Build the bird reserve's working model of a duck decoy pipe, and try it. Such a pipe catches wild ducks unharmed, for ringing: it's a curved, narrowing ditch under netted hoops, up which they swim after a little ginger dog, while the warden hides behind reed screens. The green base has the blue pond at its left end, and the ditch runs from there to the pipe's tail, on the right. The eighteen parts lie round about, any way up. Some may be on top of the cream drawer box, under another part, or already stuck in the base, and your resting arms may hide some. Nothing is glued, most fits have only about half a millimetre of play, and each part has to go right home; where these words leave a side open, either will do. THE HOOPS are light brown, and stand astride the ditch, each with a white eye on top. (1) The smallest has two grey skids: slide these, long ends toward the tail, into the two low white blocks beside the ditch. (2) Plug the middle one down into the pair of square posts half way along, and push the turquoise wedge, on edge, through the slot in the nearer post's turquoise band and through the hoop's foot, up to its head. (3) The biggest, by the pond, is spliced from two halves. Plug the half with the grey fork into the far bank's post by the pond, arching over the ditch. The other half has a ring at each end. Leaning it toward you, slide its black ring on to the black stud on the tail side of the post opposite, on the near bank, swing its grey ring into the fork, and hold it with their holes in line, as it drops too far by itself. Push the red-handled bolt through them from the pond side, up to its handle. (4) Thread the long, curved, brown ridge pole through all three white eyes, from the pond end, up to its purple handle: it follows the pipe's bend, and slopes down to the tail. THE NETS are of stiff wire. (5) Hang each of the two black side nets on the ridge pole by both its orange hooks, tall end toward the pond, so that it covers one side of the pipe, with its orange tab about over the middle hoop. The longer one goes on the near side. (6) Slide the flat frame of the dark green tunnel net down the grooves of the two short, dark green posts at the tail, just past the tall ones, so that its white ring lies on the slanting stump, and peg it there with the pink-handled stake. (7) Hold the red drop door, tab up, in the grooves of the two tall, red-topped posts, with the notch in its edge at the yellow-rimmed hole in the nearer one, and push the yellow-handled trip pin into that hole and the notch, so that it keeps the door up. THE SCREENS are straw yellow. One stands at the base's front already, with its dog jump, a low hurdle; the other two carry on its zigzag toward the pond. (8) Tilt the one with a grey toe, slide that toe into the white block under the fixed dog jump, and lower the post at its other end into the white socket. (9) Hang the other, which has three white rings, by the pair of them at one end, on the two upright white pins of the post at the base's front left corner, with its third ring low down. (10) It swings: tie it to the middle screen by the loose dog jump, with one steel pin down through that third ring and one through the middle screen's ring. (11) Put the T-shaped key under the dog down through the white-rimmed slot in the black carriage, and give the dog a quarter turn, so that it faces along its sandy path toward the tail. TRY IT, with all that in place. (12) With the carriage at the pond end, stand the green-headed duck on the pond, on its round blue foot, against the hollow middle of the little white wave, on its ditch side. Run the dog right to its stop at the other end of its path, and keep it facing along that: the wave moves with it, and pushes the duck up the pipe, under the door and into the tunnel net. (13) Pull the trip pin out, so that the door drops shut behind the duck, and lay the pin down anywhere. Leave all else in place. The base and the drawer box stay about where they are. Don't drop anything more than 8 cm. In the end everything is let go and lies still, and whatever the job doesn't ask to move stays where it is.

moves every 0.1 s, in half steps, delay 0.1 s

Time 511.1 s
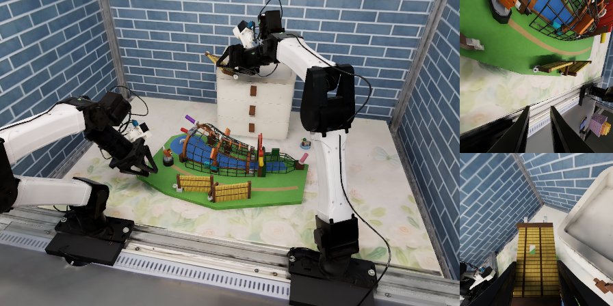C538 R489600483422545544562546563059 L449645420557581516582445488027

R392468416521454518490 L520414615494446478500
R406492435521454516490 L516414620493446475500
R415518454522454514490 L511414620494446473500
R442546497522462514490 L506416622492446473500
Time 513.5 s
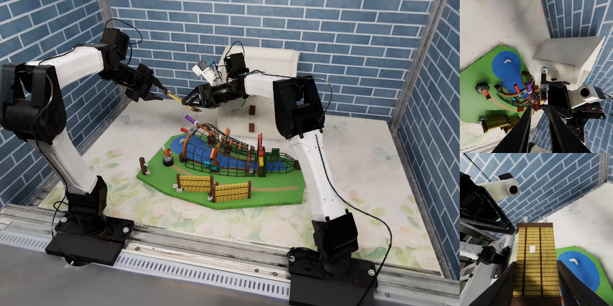C538 R464624474405532504520551584059 L449616475557565550549424543027

R502512501
R502510501
R502510501
R502510501
R500510500
R502510501
R502510501
R500510500
R500510500
R502508501
R500508500
R500508500
R500508500 L509504510503498499500
R500508500 L515508520504498500500
R500508500 L514508519
R500508500 L518514519
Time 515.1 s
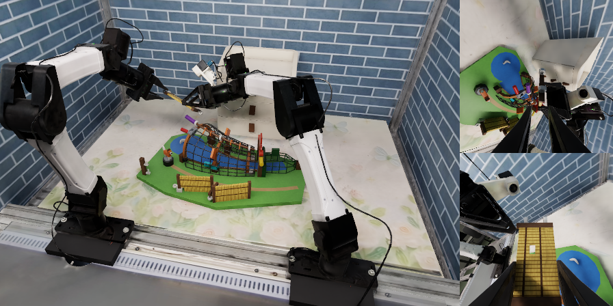C538 R465625474405532503520551583059 L450616476556565551549424543027

R500506500 L517516516503498499500
R499504502 L518516514
L512516512
L510522507
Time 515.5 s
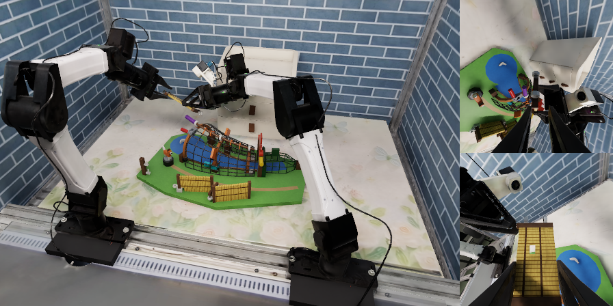C538 R465625474405532503521552583059 L453616479556564553549423541027

L513526506497500501500
L516528503
L516530503
L513526501
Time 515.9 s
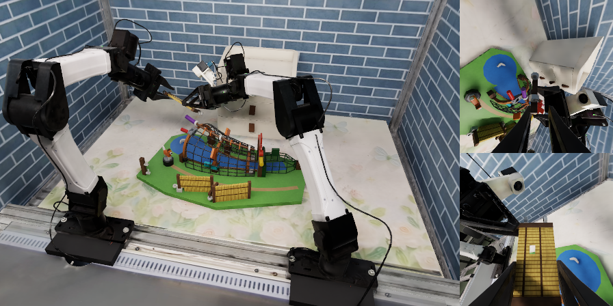C538 R465625474405532503521552583059 L454618480556564553549423541027

L506522501
L503520499
L503518499
L503518499
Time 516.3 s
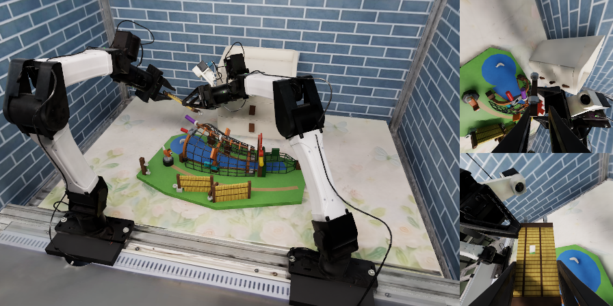C538 R465625474405532503521552583059 L455618480556564553549423541027

L503518499
L503516497
L501512498
L501504498
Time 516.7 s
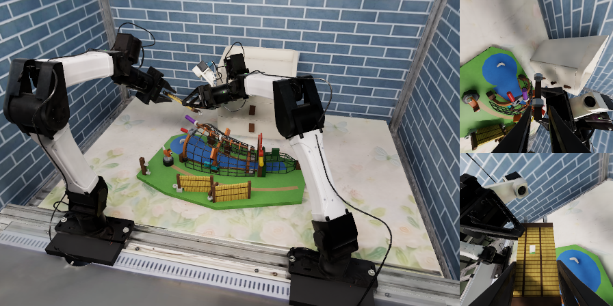C538 R465625474405532503521552583059 L455621479556565552549424542027

hold
hold
L500500500499500502473
L500500500499502502473
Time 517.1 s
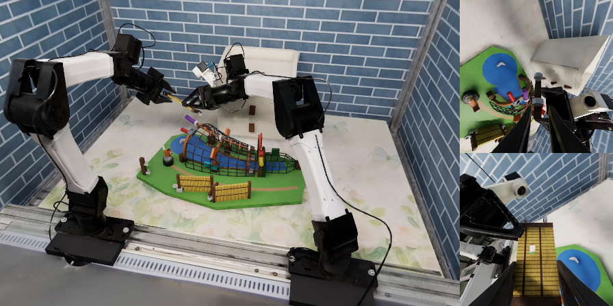C538 R465626474405532504521552583059 L455621480555565552549424542010

L500498500500502500490
L502496501500502500492
L503496499500502500492
L502496501501502498492
L502496501
L503496499
L503496499
L502496501
L502496501
L503496499
L503494499
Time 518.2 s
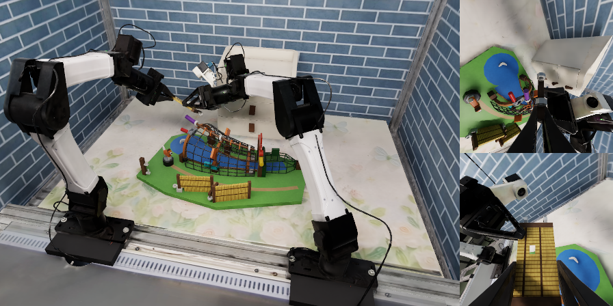C538 R465625475406533504521552583059 L455621480556565552549424542008

L502496501
L502496501
L503496499
L501496498
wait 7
R501498498500498500517
R501500498500498500517
R501500498500498500516
R504506500 L496500505
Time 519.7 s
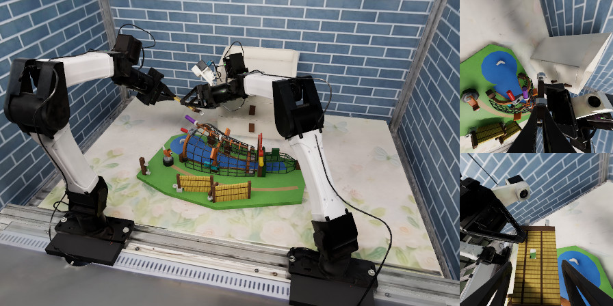C538 R464624474405532503520551584075 L456621479558564550549423542008

R509508504 L493502506502496505493
R511508505 L493502506502496505492
R525508502 L493502506502496505493
R537506501 L494502504500496504492
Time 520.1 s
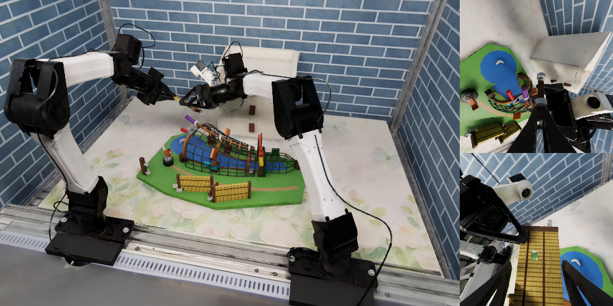C538 R463624473405532502519551584075 L456621479558564551549423541008

R562500498493502497500 L495516482481492503492
R580492496490502493500 L499532458461488500493
R584454502490506493500 L508516431441482496492
R584418512494510493500 L517496411426480494492
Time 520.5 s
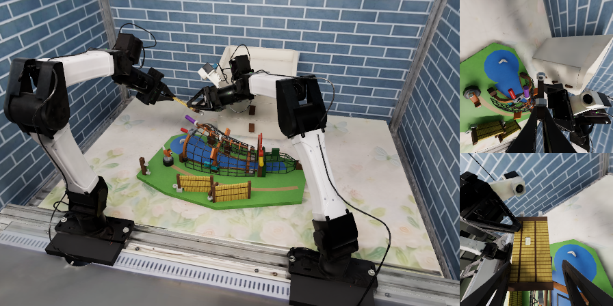C538 R471627473406533498518557580076 L456621477555569547547428550008

R580380541506520492500 L523498392415476494492
R578366558513528490500 L528518375407472494492
R571380557514534487460 L526560365400470500492
R572414560512538483460 L518582362398466504492
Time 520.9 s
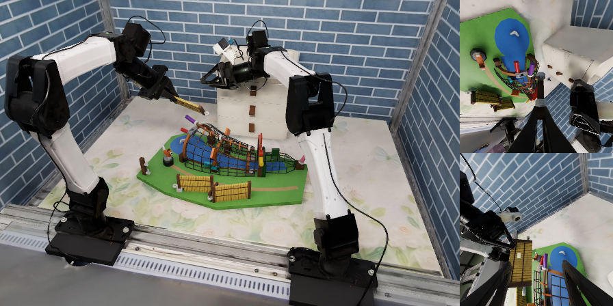C538 R482605481406532510526549583067 L461618465555578532541443571008

R588454569505544483464 L511600374406468510492
R608474577503550482485 L505618382414470513492
R634484582501556483492 L484636397427476517492
R643478582505558485500 L468640412438482517492
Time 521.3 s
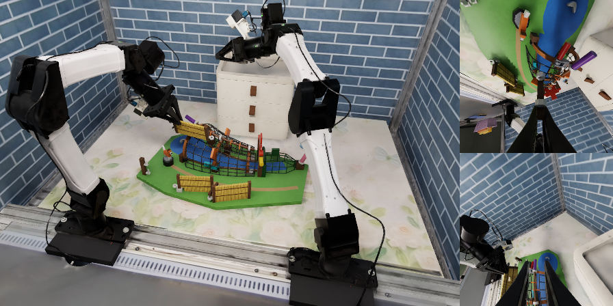C538 R496590491412534534545535582023 L463634447548588503532479592008

R643474573508558486500 L447624440453488512492
R640472569513556486500 L438602462466492507492
R645476563511558485500 L435576483480494502492
R650464556514558487500 L441562490485498500492
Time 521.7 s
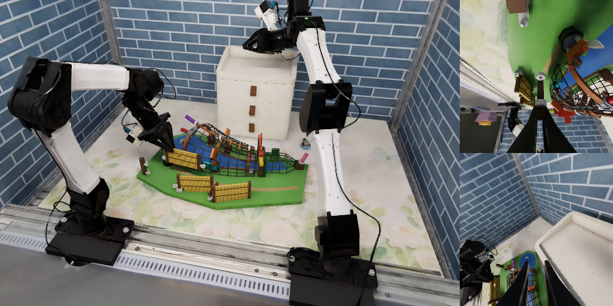C538 R516588501426538556567528569023 L454650442542590492527496596008

R658454549516558487500 L452552486485500500492
R660444539518558488500 L458548482483498499492
R663432531521560487500 L473536473483498499492
R664432525519560486500 L486526468483498499492
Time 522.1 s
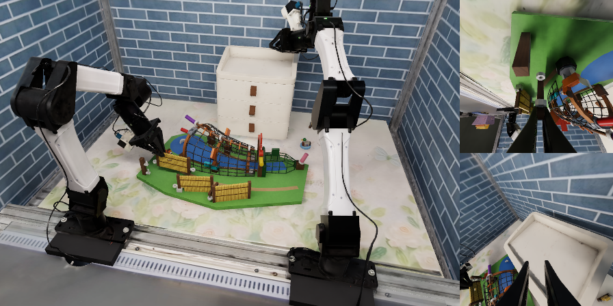C538 R539589509445541573584521551023 L447655445542591494525495597008

R663442521517562486500 L495518467483500499492
R667456518513564486500 L497516466481500498492
R665480517506566487500 L495516465481498498492
R664494514501568487500 L495516465481498498492
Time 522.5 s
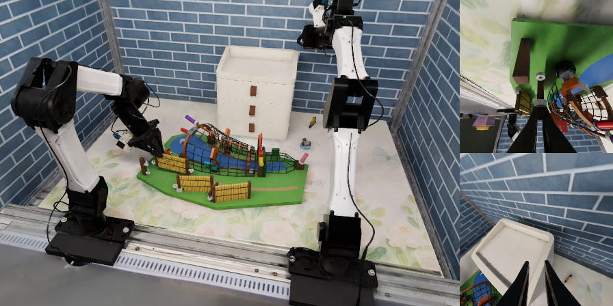C538 R562589514470543585595513527023 L447656444542590494526495596008

R648526516493568491500 L496514468483498499492
R636558522486566492500 L495510476485498500492
R605598528479560493500 L497504486491498500492
R585634535473556497500 L499502493
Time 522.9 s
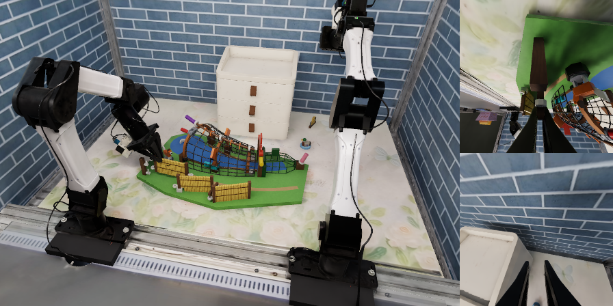C538 R579594517496547588600507500023 L447658441543590487525501597008

R559648534472550499500 L500500496
R545642537477546497500
R521638533480540496500
R504632532485536494500
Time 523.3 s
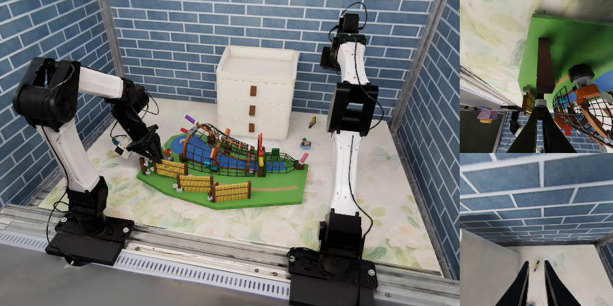C538 R585617522512561578598504482023 L447658440543589487525502597008

R490632518487532494500
R487628510490528493500
R491606496494526493500
R495566491503522493500
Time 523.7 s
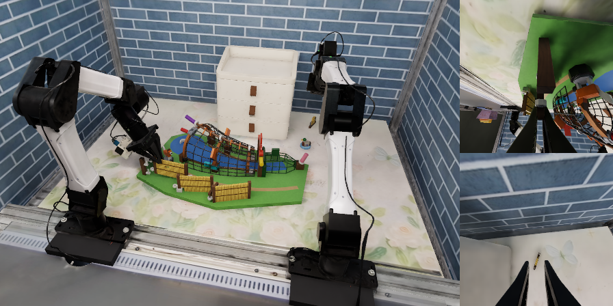C538 R579645521518573566597499475023 L446658440543589487525503597009

R500532489509520493500
R502502486516518494500
R502474490520518494500
R501462492525516493500
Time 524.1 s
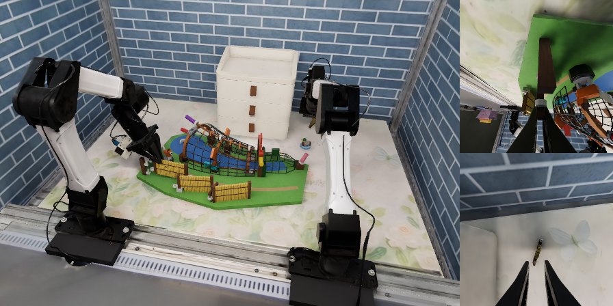C538 R576664516521578559596495472023 L446658440543589487525503597009

R504464500523514492500
R507480499516512494500
R511472505515512496500
R513464506513512495500
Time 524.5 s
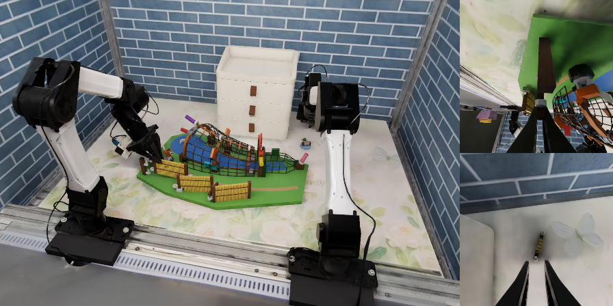C538 R575666515523576561595495471023 L446658440543589487525502597009

R514462504512512497500
R513464501511512496500
R513464501511512496500
R511466500509512495500
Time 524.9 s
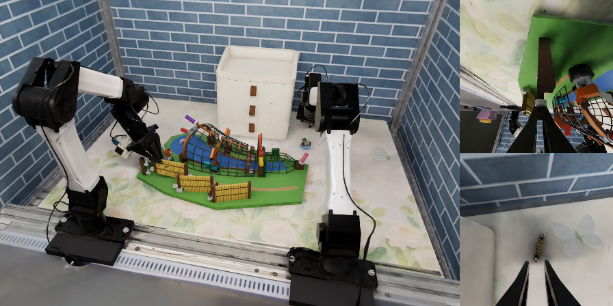C538 R575666515524574562595495469023 L447658440543590487525502597009

R509466500508510497500
R506466502508506497500
R503470503507502499500
R503482503
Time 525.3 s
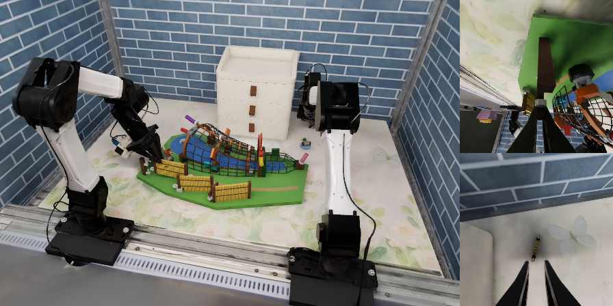C538 R576662515528572564594495466023 L447658440543590487525502597009

hold
R499510497
R500514496
R500512496
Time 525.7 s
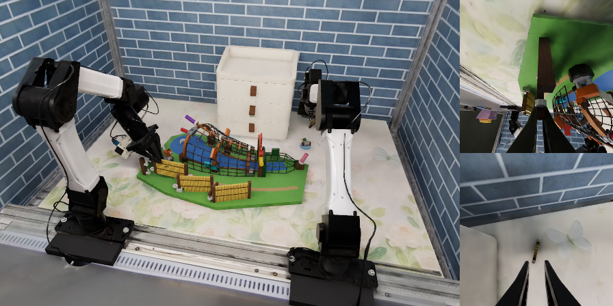C538 R576660516528571565594495465023 L447658440543590487525502597009

R499510497
R501508498
R500506500
R500506500
R500506500
R500506500
R500506500
R500506500
R498506499
R498504499
R498504499
R500504500 L495498502499502497492
L490496502499502493492
L486494503497502492492
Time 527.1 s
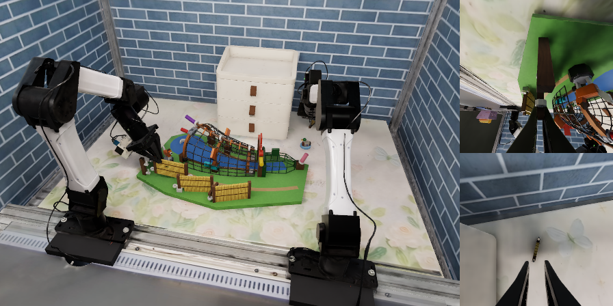C538 R576661515527572564594495466023 L446658441543590488525502597009

L486494503497502492492
L492496499495504491492
L493496501496504494492
L492498503496502494492
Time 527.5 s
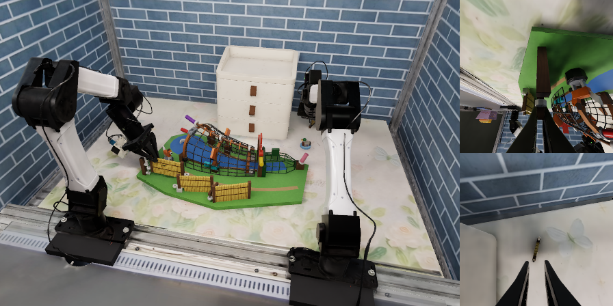C538 R576661515527572564594495466023 L443657441544589488525501597009

L494496504495500496492
L498496504496500494492
L502496501495502496492
L504496502496502494492
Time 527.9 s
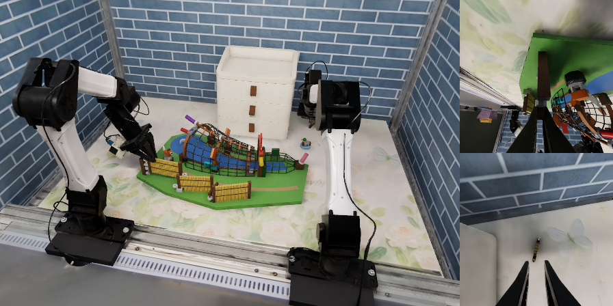C538 R576661515527572564594495466023 L442658441544589488524501597009

L504496502495502496492
L504494502495500496492
L504494502
L504494502
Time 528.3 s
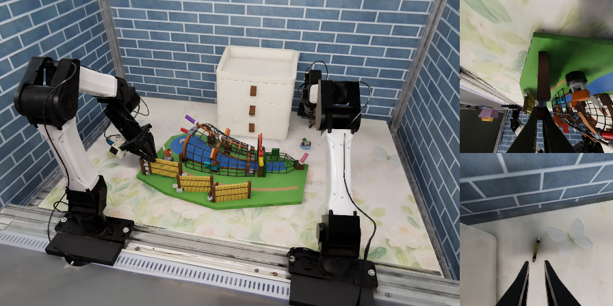C538 R576661515527572564594495466023 L442658441545588486525502597009

L502496501
hold
hold
hold
